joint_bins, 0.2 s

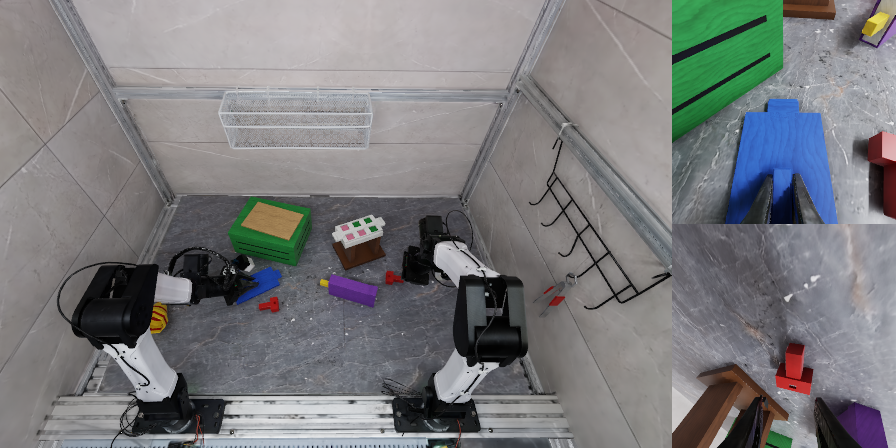R joints -1 96 62 -38 -12 99, 363 -278 68, 31 20 -93, -95 17 -28, 34. L joints 2 104 37 12 47 47, 354 188 21, 42 -73 -54, -87 -49 -1, 12. Camera -138 -54 877, 65 -1 -76, -1 -100 1

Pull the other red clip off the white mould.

128 128 128 128 128 128 94 128 128 128 127 128 129 15
